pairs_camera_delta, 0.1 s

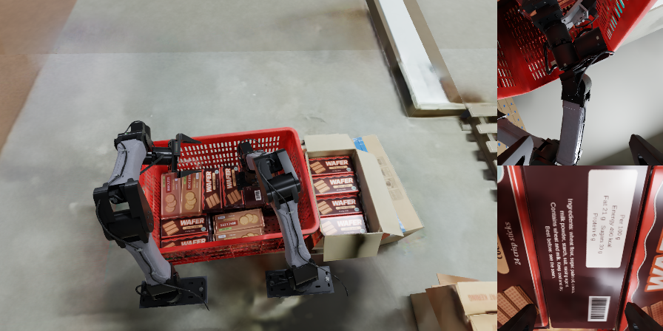R 15 87 1193, 0 43 90, 99 -12 6, 82. L -168 -28 924, 90 1 43, -2 -100 7, 91. Camera 1294, -1 -47 -88

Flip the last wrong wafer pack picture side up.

R: position x=+2 y=+3 z=+2 rotation rx=-0.5 ry=+0.4 rz=+0.4 grip=-1 | L: grip=+1
